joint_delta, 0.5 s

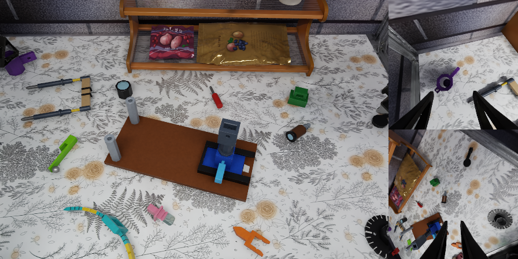R joints -3 67 67 -60 0 46, 281 -322 205, 48 -4 -88, -68 -65 -34, 24. L joints 21 128 103 -23 23 26, 566 451 100, 71 -15 -69, -24 -97 -3, 73. Camera -30 4 590, 59 -2 -81, -2 -100 1

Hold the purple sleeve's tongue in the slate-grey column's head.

R500500500500500500499 L518526501505493506500
